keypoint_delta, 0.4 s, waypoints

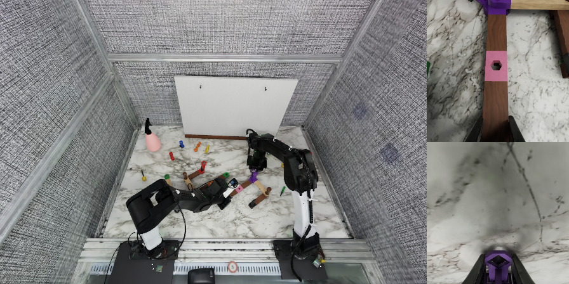R 230 869 506, -1 100 -8, 98 -1 -20, 28. L 79 867 360, 57 73 38, 56 0 -83, 26. Camera 886, 0 77 64, 100 0 0

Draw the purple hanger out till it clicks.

R500499501488500502512500497 L501500500505502491491502510
